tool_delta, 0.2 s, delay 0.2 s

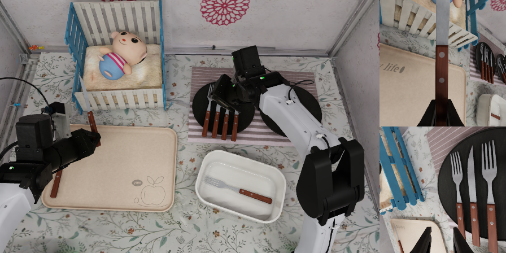R 98 730 470, -41 82 39, 80 53 -28, 29. L -234 704 321, 38 66 64, 83 -55 7, 14. Camera 858, 2 89 45, 100 -3 0

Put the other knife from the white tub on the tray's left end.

R500561493454492480499 L475428468534479522486
